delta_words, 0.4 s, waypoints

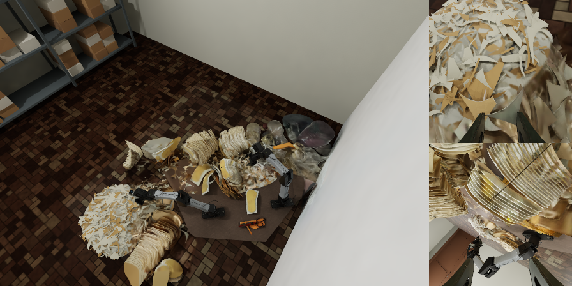R 266 1683 921, -69 72 -3, 55 51 -66, 61. L -651 1809 629, -69 72 8, 24 12 96, 36. Camera 1973, 0 83 55, 100 0 0

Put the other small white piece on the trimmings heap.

R right 0 open 1 L left 9 down 16 near 2 tipaway 0 close 5
